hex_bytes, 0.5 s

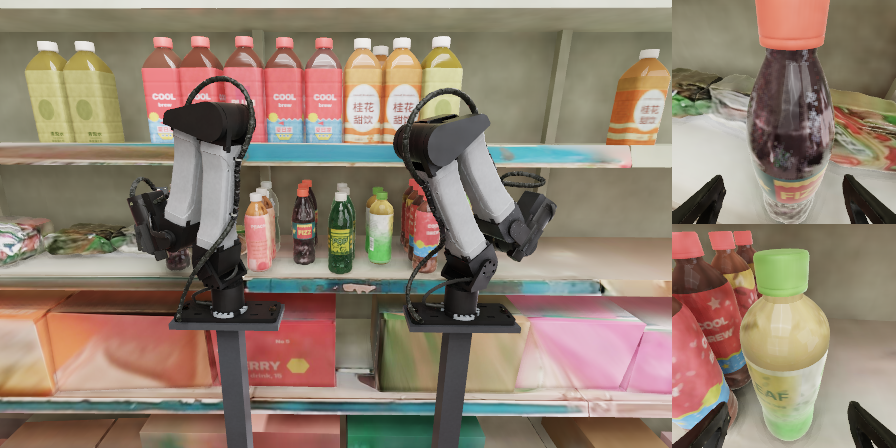R 349 277 874, -15 21 97, 99 2 15, 86. L -420 280 881, -29 20 94, 96 0 29, 86. Camera 391, 0 28 96, 100 0 0

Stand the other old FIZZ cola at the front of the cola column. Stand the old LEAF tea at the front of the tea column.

7CA7D29CF87F85784F13E73E8AB9347537927AC87A
